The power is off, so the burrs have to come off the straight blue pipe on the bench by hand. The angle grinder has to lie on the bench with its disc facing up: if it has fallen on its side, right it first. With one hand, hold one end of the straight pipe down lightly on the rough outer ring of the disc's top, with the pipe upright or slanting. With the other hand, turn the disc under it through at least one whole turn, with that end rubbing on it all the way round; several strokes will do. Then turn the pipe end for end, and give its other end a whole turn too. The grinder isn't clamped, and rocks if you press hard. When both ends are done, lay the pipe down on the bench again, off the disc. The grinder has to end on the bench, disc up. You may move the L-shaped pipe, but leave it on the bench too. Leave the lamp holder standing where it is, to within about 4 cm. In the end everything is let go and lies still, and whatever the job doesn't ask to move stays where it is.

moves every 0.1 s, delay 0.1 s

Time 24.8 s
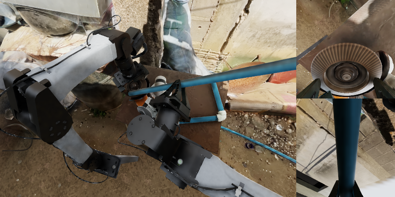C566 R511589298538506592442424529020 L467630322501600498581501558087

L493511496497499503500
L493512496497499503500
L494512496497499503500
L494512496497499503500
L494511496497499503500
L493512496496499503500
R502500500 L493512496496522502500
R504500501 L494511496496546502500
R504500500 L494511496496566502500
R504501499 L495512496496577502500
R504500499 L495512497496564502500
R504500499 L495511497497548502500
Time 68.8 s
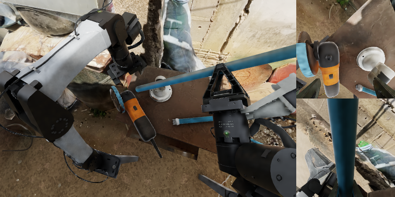C566 R530563293502482598559579514020 L466619323501600497583501555087

R540518497497499497490
R539519498497498496490 L501494489503500499500
R538519498497498496490 L501487478506499498500
R537520499497497496490 L500483468507498498500
R521520501496497498490 L502490475505499499500
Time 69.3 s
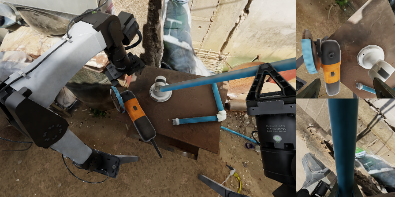C566 R550562290504481598562577512020 L465615320503600502583497556087

R521521502496496498490 L502499476506498500500
R526523502495496497490 L500507474508497500500
R537523501495498497490 L498506466510496500500
R521519501496497499490 L498503475507497500500
R519521502495495499490 L496507479508496500500
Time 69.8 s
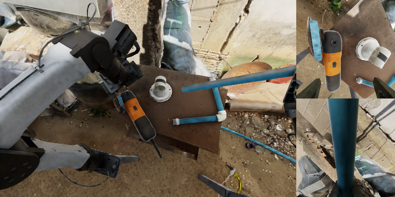C566 R565561288505480598565575512020 L466610309508598516582484555087

R525524503494496498490 L497515482509496500500
R537524502494497498490 L495518475510496500500
R521522502495496500490 L495513482507496501500
R520524503494494500490 L494513483508495501500
R526525503494495500490 L496516484510495501500
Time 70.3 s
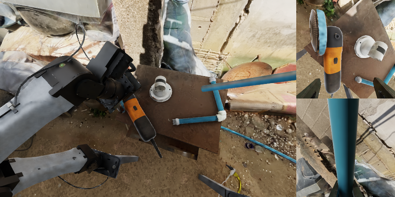C566 R578561287504479598568572512020 L466611302512594531579472554087

R538525502494497500490 L494518478512495500500
R523523503494496501490 L494514486509495501500
R507525505494494503490 L492516483512494500500
R499522506494495504490 L494521479516494499500
R502521505495498504490 L491530473519493499500
